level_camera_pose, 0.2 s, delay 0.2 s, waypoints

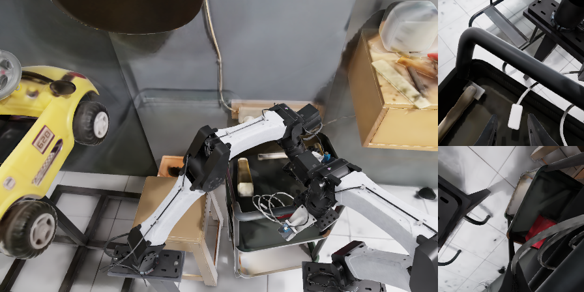R 195 809 355, -6 100 3, -56 -6 82, 2. L 229 792 466, 48 74 -47, -72 3 -69, 35. Camera 887, -5 79 61, 100 6 0
R549702339494600503444494582002 L557698367548574453428503431035

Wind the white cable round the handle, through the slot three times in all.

R549702339494600503444494582000 L558704366546575452429498430035
